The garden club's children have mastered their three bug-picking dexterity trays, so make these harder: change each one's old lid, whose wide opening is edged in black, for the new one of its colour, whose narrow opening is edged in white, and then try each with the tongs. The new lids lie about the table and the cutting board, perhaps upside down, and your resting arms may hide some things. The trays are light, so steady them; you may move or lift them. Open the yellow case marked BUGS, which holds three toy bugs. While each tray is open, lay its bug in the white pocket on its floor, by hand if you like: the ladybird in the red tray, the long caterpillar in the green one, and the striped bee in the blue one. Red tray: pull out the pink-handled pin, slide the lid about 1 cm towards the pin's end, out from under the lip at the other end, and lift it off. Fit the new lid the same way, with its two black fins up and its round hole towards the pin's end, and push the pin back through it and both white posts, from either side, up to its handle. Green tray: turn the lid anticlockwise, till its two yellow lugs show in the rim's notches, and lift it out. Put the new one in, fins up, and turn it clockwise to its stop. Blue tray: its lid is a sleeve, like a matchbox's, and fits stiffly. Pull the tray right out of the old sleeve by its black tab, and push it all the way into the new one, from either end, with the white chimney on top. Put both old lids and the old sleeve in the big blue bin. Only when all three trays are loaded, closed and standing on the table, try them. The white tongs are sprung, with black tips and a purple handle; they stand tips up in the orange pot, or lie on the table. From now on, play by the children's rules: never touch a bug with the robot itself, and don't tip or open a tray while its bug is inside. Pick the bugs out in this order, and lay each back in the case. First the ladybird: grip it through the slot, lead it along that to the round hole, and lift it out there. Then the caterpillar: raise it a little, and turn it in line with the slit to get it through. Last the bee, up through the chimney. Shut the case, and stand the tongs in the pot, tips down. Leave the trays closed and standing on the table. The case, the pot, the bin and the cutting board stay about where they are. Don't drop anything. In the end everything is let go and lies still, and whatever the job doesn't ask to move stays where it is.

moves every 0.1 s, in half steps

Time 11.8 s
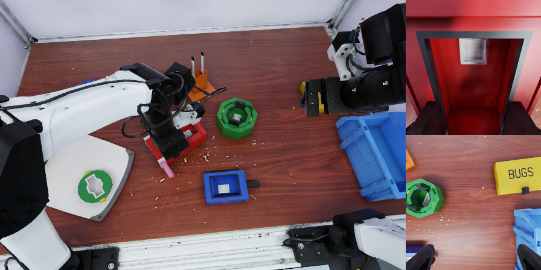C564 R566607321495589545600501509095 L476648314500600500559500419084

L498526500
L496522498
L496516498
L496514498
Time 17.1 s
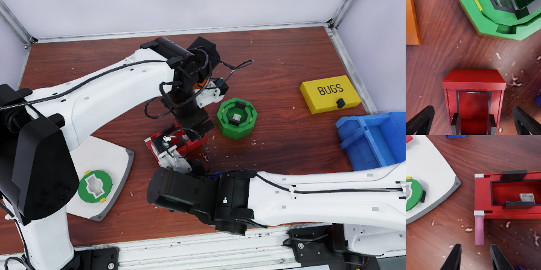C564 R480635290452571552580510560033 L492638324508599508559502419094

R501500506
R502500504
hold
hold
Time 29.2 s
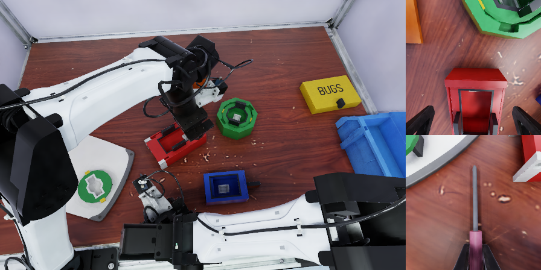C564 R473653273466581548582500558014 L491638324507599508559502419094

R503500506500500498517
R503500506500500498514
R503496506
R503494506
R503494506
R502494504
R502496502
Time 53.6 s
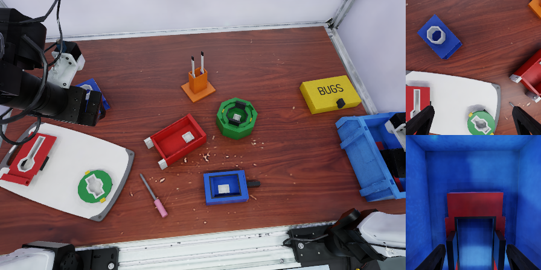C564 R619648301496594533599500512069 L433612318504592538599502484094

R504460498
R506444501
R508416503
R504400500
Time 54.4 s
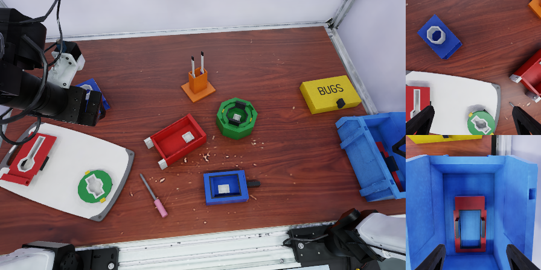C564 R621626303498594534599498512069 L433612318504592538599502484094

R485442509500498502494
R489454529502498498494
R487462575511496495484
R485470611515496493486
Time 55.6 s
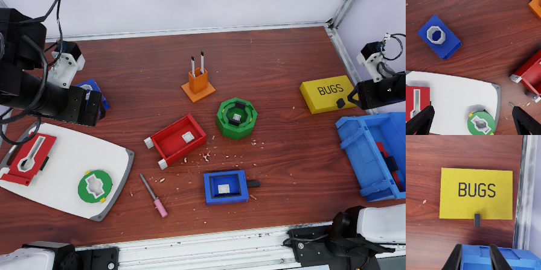C564 R602631341493588547597496523030 L433612318504592538599502484094

R506532537517508496500
R513506533515506495500
R515486530515504493500
R514484523511504493500
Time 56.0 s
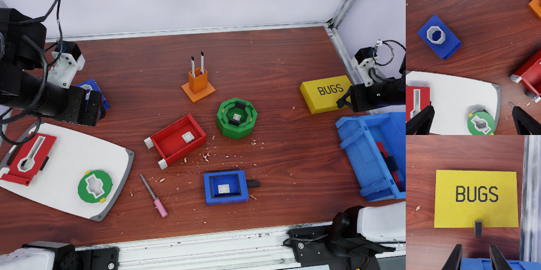C564 R602635344494586551598495521030 L433612318504592538599502484094

R512488517509502495500
R511490513506502497500
R509490511504502496500
R507492507
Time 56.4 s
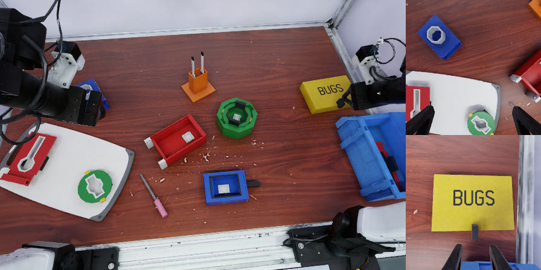C564 R602634345495585553598493521030 L433612318504592538599502484094

R506494505
R504494504
R502494504
R502496504
R502496504
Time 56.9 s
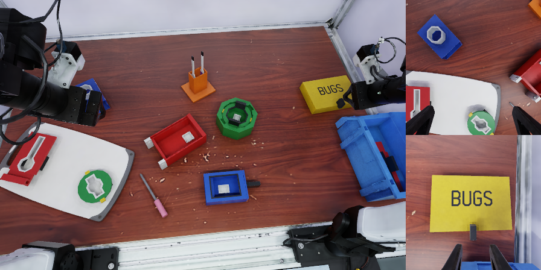C564 R603634346496585553598492520030 L433612318504592538599502484094

R502496502
hold
hold
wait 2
R498520500494500503500
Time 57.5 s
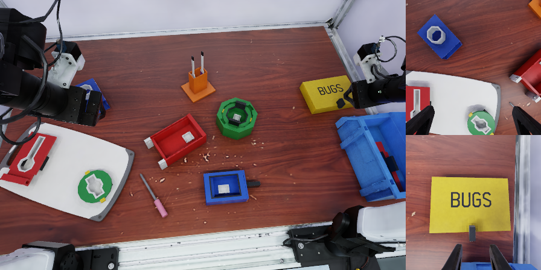C564 R603634346496585553598492520030 L433612318504592538599502484094

R498536502489500505500
R498536502489500505500
R498534500491500505500
R498526504494500503500
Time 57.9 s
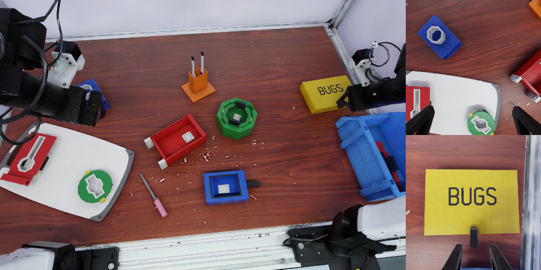C564 R603640346494588548598495520030 L433612318504592538599502484094

R498526504494500503500
R497524506494500503500
R498518504496500504500
R498516504496500504500
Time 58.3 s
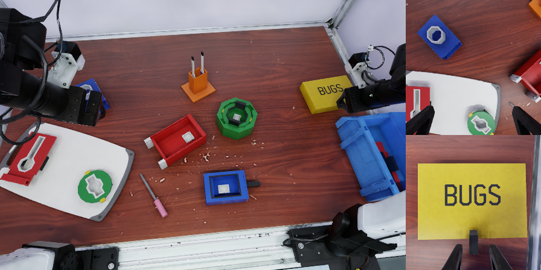C564 R603643346493589545598498520030 L433612318504592538599502484094

R496516504
R496518504496500504500
R494516501
R494510501
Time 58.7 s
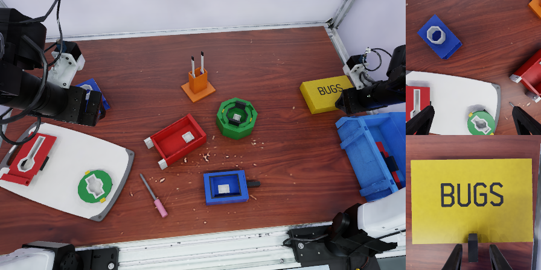C564 R603646347492590543598499520030 L433612318504592538599502484094

R494504501
R494502501
R494502501
R494502501
R494502501
R494502499
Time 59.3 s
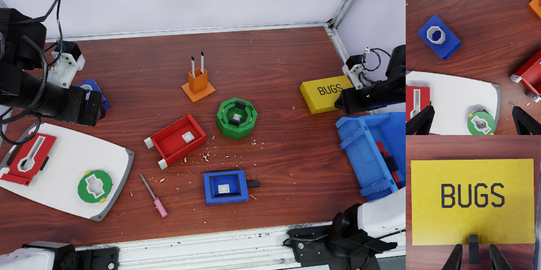C564 R603646347492590543598499520030 L433612318504592538599502484094

hold
hold
hold
R498500500498498502477
R498502500498498502477
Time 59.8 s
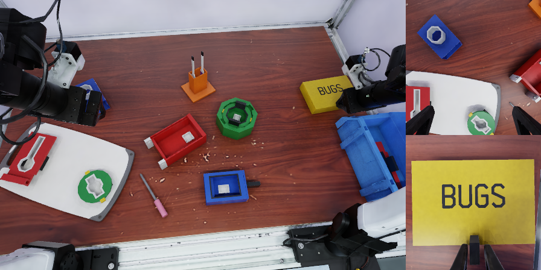C564 R603646347492590543598500520014 L433612318504592538599502484094

R498502500500498502489
hold
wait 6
R496502481484500498500
R493502465470502499500
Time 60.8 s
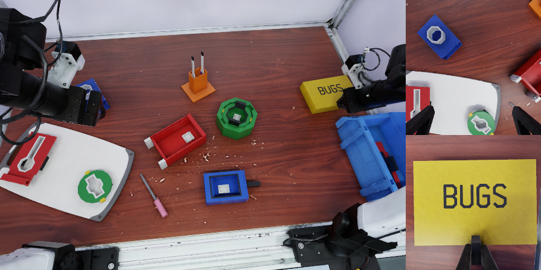C564 R603646347491591541598500520010 L433612318504592538599502484094

R495496465464504498500
R495494465462504496500
R495494465464504496500
R495492465464504496500
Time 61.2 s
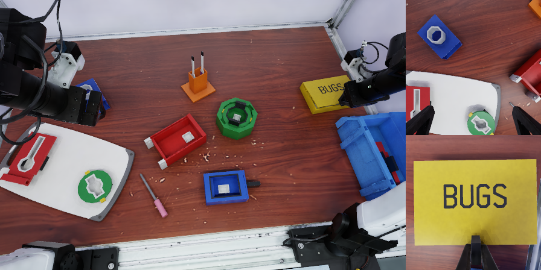C564 R603643347493595532598500521010 L433612318504592538599502484094

R495492467464504496500
R495490469464504496500
R495488469464504494500
R495488469464504494500
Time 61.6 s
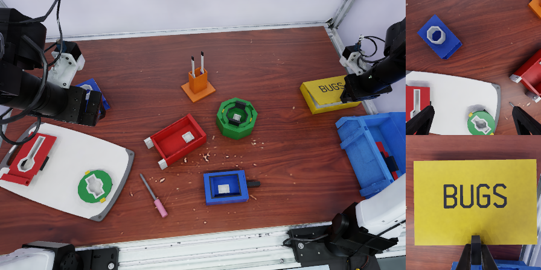C564 R603640348495598521598500521010 L433612318504592538599502484094

R495486469464504494500
R495486471464504494500
R495486471464504494500
R495484471464504494500
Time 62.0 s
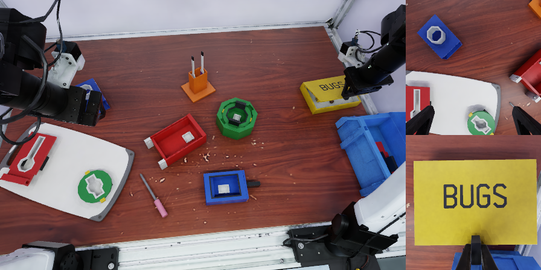C564 R603638349497599511598500521010 L433612318504592538599502484094

R495484471466504497500
R495484471466504497500
R495484471468504495500
R493484473468504495500
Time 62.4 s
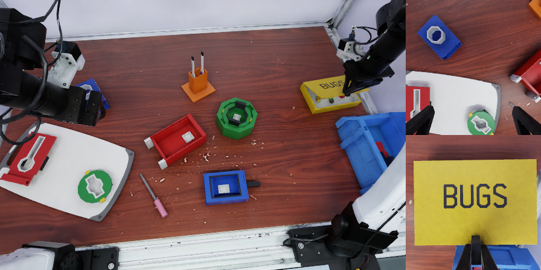C564 R602635350499600501598501521010 L433612318504592538599502484094

R493482471466504495500
R495482471466504497500
R497484490476502496500
R497486508484502494500
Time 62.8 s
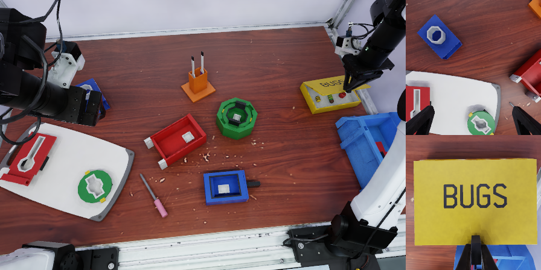C564 R602633352501600492598501521010 L433612318504592538599502484094

R497490506490502495500
R498492500492502495500
R499494490494502497500
R499494488494500497500
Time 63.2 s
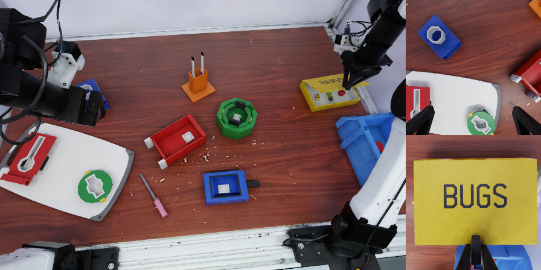C564 R602633353501600490598501520010 L433612318504592538599502484094

R499494488494500497500
R499494488494502497500
R499494488494502497500
R499494488494500497500
R501494490
R501494492
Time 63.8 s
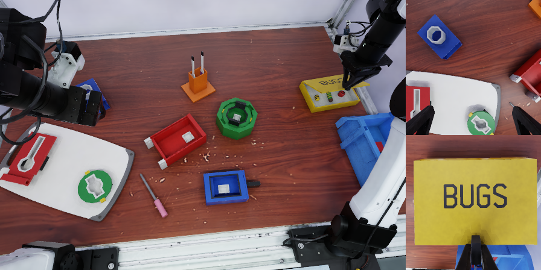C564 R601633353502599489598501520010 L433612318504592538599502484094

R503496494
R502498496
hold
R502498498500500500520
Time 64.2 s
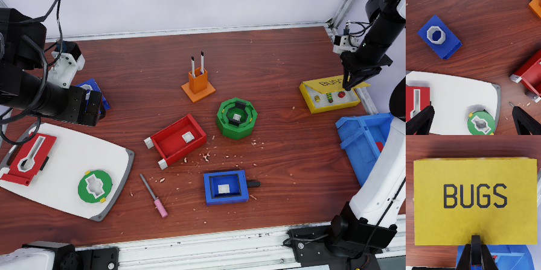C564 R601632352502599488598501520013 L433612318504592538599502484094

R502498500500500500520
R502498500500500500513
R504500504
R504502504
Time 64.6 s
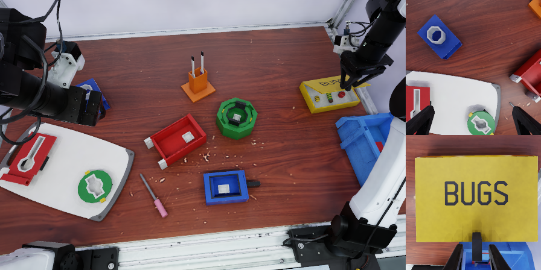C564 R601632352502599487598501520029 L433612318504592538599502484094

R502502504
R502502504
R502504504
R502504504
R502504504
R502502504
R500502502
R500504502
R500504500
hold
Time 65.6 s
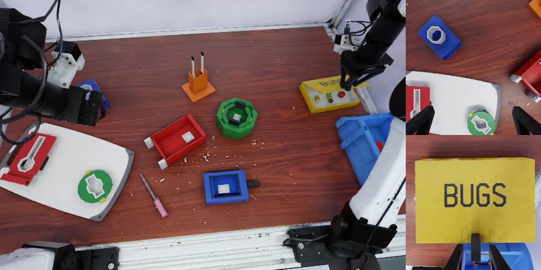C564 R601632352502599488598501520029 L433612318504592538599502484094

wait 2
R504494517528498505500
R509486533556494507500
R510468523569494511500
R512434523579494510500
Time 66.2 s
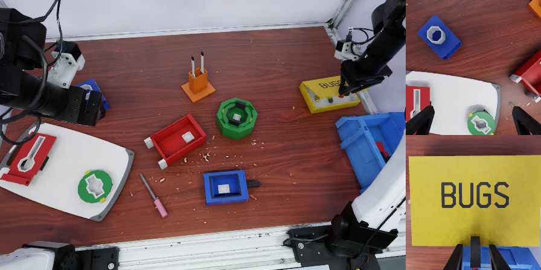C564 R603635350499600502598501521029 L433612318504592538599502484094

R511428533582492508500
R507446535580490506500
R503486508565492508500
R504516482553496509500
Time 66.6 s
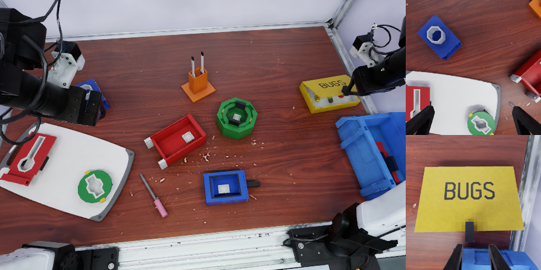C564 R604633346495595529598499520029 L433612318504592538599502484094

R503520486541500508500
R501514506538500506500
R491500549538496504500
R481496570536492504500
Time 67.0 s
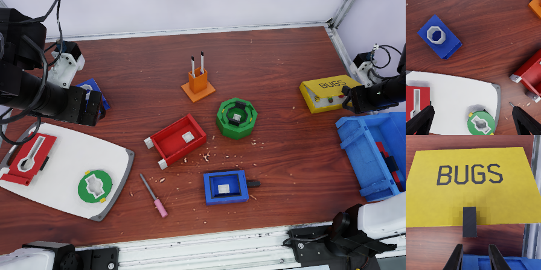C564 R605640343493592539598499519029 L433612318504592538599502484094

R478482578540494506500
R475482574539494510500
R478466564541496512500
R484448563547496513500
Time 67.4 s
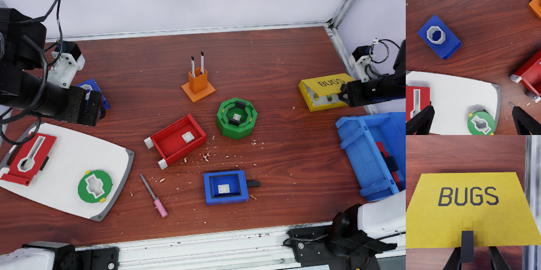C564 R603640351491586550598499519029 L433612318504592538599502484094

R484438559547496513500
R483432553547498511500
R479432548539498510500
R477430546535496508500
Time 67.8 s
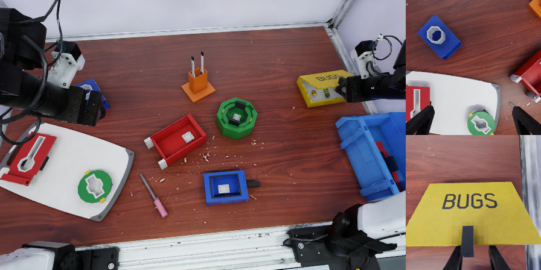C564 R602638355488579560598501518029 L433612318504592538599502484094

R478428556530496505500
R477424566528496503500
R476420584528496501500
R479426592524496500500
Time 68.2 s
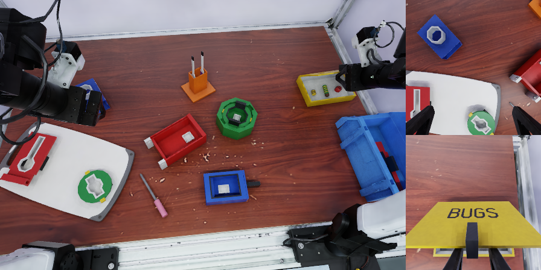C564 R600631363487575565598501519029 L433612318504592538599502484094

R480450582518496502500
R485462571514498501500
R488470557512498501500
R489472553512498499500
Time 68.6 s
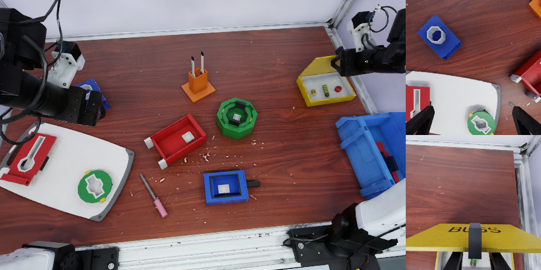C564 R598629372486573567598501520029 L433612318504592538599502484094

R490468543514496497500
R491466533516494498500
R502476500514494497500
R511482473514496497500
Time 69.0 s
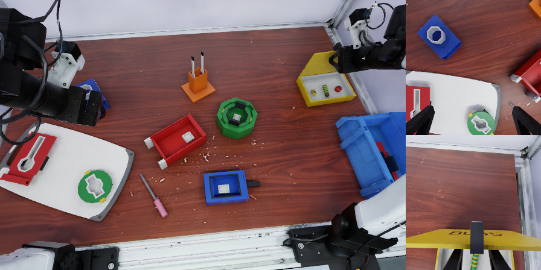C564 R597630374485573567598500521029 L433612318504592538599502484094

R515498445510496497500
R515498425508496497500
R515494427504496496500
R513498433501496494500
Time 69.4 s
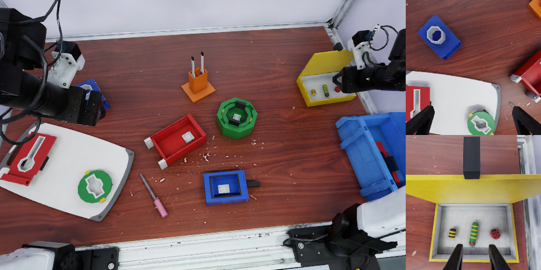C564 R600636361487576563598501519029 L433612318504592538599502484094

R507504448498496496500
R505512454494496497500
R503500472
R501488486504496496500
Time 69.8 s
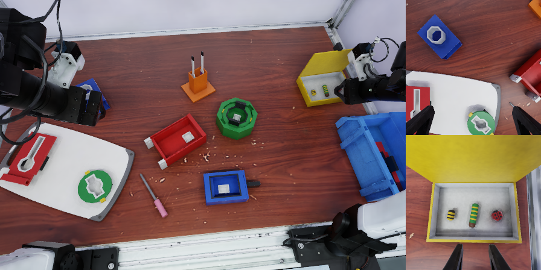C564 R601640354487580559598502519029 L433612318504592538599502484094

R500480496508496497500
R498478500508496497500
R500476500508498497500
R500476502510498497500
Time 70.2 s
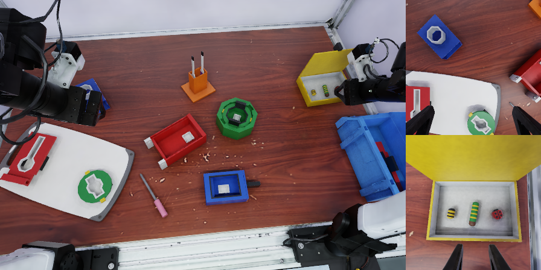C564 R601639354487580559598501520029 L433612318504592538599502484094

R500478502508498499500
R500486502506498499500
R500492504
R498496504
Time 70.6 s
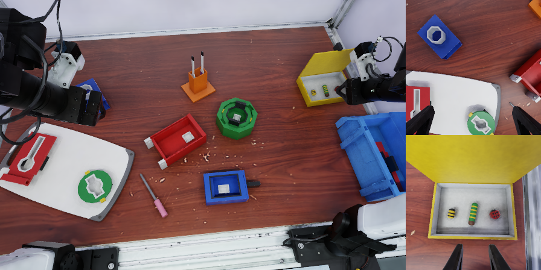C564 R602638353488579560598499521029 L433612318504592538599502484094

R498496504
R498498504
hold
hold
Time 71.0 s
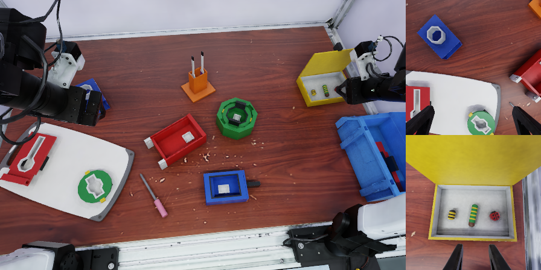C564 R601637354487578561598499521029 L433612318504592538599502484094

hold
hold
R472508503
R445518509498502502500
R427524511
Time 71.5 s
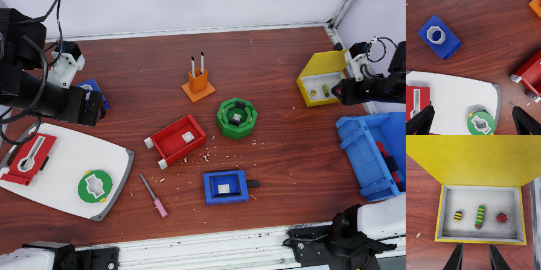C564 R596639354485578561597500523029 L433612318504592538599502484094

R426522515498508500500
R440520516500514498500
R452516517502516498500
R472512515502516498500
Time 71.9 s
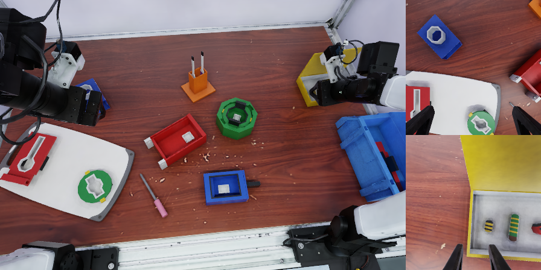C564 R583642356484578560597502524029 L433612318504592538599502484094

R486518517502514496500
R492526517500514496500
R495528514498512496500
R499538510496510498500
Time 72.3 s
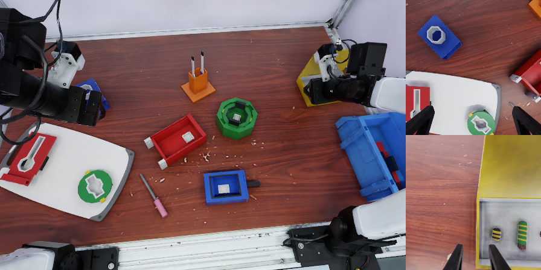C564 R580643358486577562598501521029 L433612318504592538599502484094

R505542509496508498500
R507542509496508498500
R505542507494506497500
R505532507496506496500
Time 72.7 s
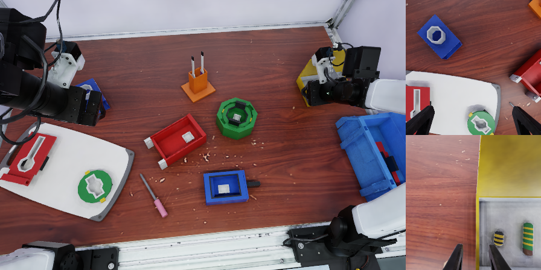C564 R581646359486577562598501520029 L433612318504592538599502484094

R506532505496506496500
R504532504496506496500
R504538504494506497500
R504534502494506497500
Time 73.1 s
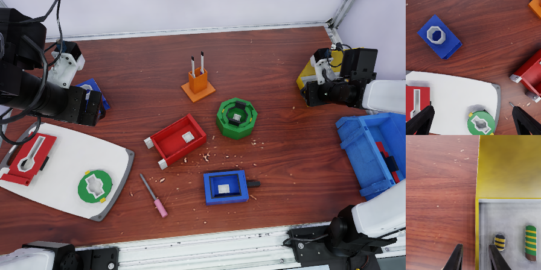C564 R581648360487577563598501520029 L433612318504592538599502484094

R504530500494506497500
R504522498496504498500
R504522498496504498500
R504522498494504497500
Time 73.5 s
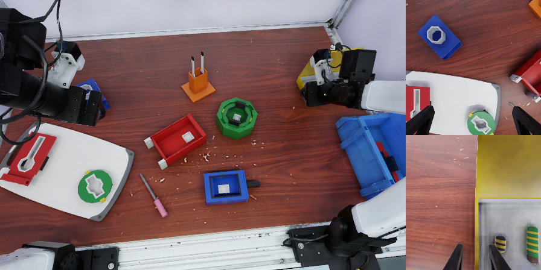C564 R581649360487577563598501519029 L433612318504592538599502484094

R504522498494504497500
R504518498494504497500
R502510500
hold
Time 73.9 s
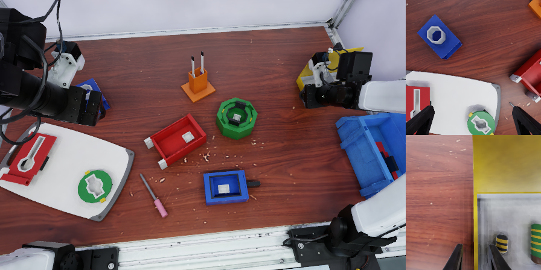C564 R581652360489578561598500518029 L433612318504592538599502484094

hold
R502500502500502500471
R500498502500500500471
R500498502500500500489
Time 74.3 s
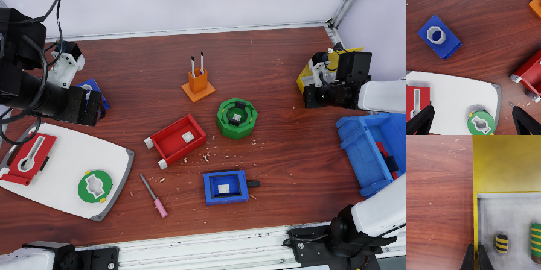C564 R581652360489578561598500517004 L433612318504592538599502484094

hold
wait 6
R505498492
R512498485502498498497
R512498485
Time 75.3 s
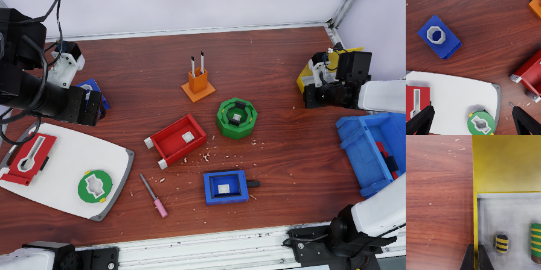C564 R581652360489578561598500517004 L433612318504592538599502484094

R508498477
R509498473500496500497
R509498469
R509498467500496500497
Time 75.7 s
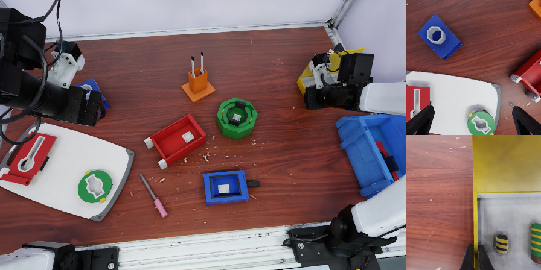C564 R581652358488578561598500519004 L433612318504592538599502484094

R509498465
R510498463500496500497
R507498471
R506498478
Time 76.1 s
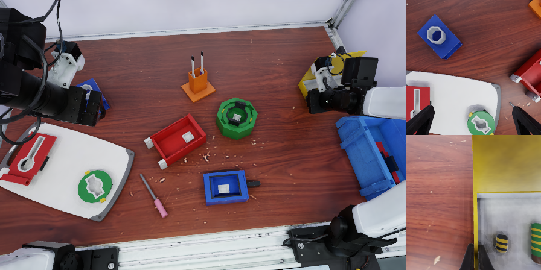C564 R582652356488578561598500520004 L433612318504592538599502484094

R504498482
R504498482
R504498482
R504498482
R503498486
